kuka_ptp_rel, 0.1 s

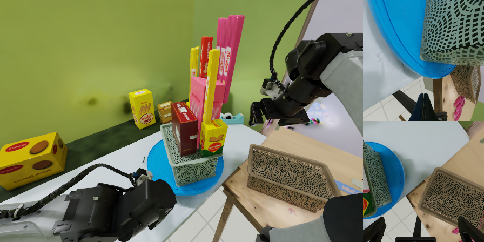R joints -12 77 98 -84 -6 -11, 275 -271 304, 46 1 -89, 1 -100 -1, 93. L joints -74 44 27 -32 -28 -99, 139 31 119, 61 -43 -67, 32 -64 70, 2. Camera -84 -4 554, 83 1 -55, 0 -100 -1

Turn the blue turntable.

L: PTP_REL {A1 -0.09, A2 3.80, A3 -0.04, A4 5.35, A5 -1.48, A6 -1.50}
L: GRIP(2.0)
